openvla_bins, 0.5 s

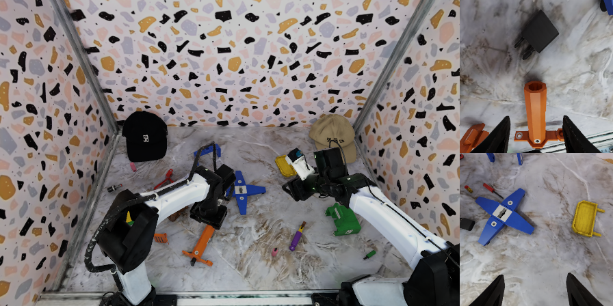R 209 100 839, -41 9 91, 80 -44 40, 63. L -69 235 845, -3 68 73, 92 31 -25, 56. Camera 867, 3 -65 -76

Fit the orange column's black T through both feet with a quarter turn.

128 128 128 128 128 128 175 128 141 142 128 128 128 154
